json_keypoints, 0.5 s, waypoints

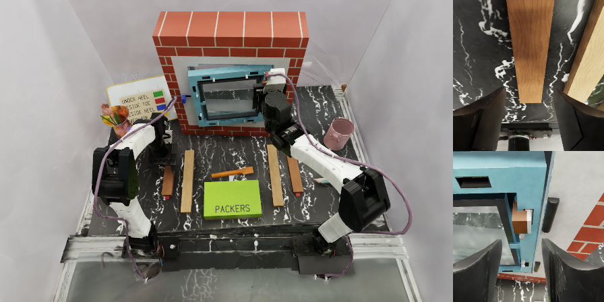R 450 -117 319, 100 3 -6, 3 -100 3, 49. L 289 273 58, 1 -1 -100, 1 -100 1, 56. Camera -179 -1 964, 52 3 -85, -1 -100 -4
{"right": {"points": [330.7, -120.9, 326.1, 449.4, -83.2, 318.5, 451.5, -151.7, 320.3]}, "left": {"points": [287.2, 274.6, 177.6, 289.4, 235.0, 58.1, 288.5, 311.0, 57.1]}}

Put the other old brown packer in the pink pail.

{"right": {"points": [335.6, -119.6, 338.9, 454.1, -79.8, 338.1, 456.9, -149.5, 338.4]}, "left": {"points": [287.1, 274.6, 177.6, 289.3, 234.9, 58.2, 288.4, 311.1, 57.1]}}
